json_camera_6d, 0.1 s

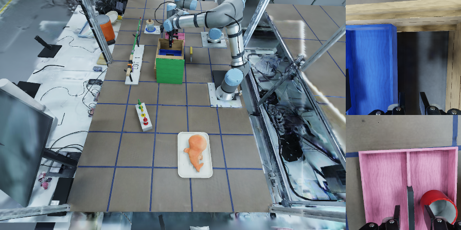R 39 -845 1521, -3 48 88, -5 87 -48, 32. L -21 -647 1393, -4 61 79, 3 -79 61, 22. Camera 1014, 3 -48 -87
{"right": {"position": [0.039, -0.845, 1.521], "rotation": [0.998, 0.056, 0.006, -0.046, 0.874, -0.483], "gripper": 0.032}, "left": {"position": [-0.021, -0.647, 1.393], "rotation": [-0.999, -0.052, -0.011, 0.034, -0.790, 0.613], "gripper": 0.022}}

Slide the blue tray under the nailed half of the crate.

{"right": {"position": [0.039, -0.845, 1.521], "rotation": [0.998, 0.055, 0.006, -0.045, 0.875, -0.483], "gripper": 0.032}, "left": {"position": [-0.022, -0.638, 1.404], "rotation": [-0.999, -0.051, -0.011, 0.034, -0.782, 0.622], "gripper": 0.022}}
